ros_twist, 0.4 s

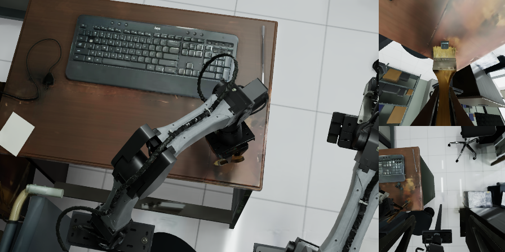R 275 -280 311, 45 -1 -89, -3 -100 -1, 93. L 226 -35 101, -30 -17 -94, 59 -81 -4, 20. Camera -141 7 1467, 30 5 -95, 17 -99 0

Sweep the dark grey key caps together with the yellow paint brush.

right_twist: {linear: {x: 0.000, y: 0.000, z: 0.000}, angular: {x: 0.00, y: 0.00, z: 0.00}}
right_gripper: {position: 0.093}
left_twist: {linear: {x: 0.115, y: 0.077, z: 0.002}, angular: {x: -0.02, y: 0.03, z: 0.00}}
left_gripper: {position: 0.000}
